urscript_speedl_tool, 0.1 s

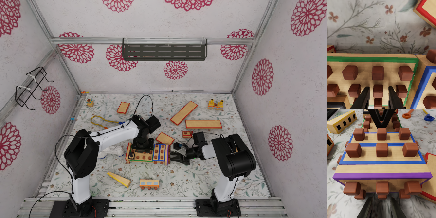R 37 870 374, -88 47 6, 7 1 100, 27. L -112 827 386, 0 100 -1, 100 0 -6, 28. Camera 890, -1 77 63, 100 1 0

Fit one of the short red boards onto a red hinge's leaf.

speedl(in_tool([-0.015, -0.011, 0.005, 0.10, -0.04, 0.03]), a=5) # right
rq_move(180) # right
speedl(in_tool([-0.001, 0.002, -0.005, -0.02, 0.03, 0.00]), a=5) # left
rq_move(179) # left
